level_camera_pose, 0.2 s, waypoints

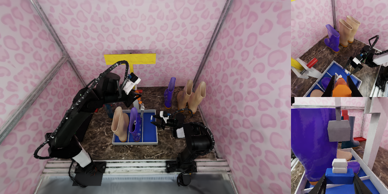R 40 730 383, -98 -1 19, 19 2 98, 47. L -48 444 377, 70 51 50, 58 -1 -81, 20. Camera 889, -2 78 63, 100 2 0
R510683346402499519519502598047 L488611344570551550558499419020

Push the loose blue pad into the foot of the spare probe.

R510683346402499519519502598004 L488610343571550549558499418000
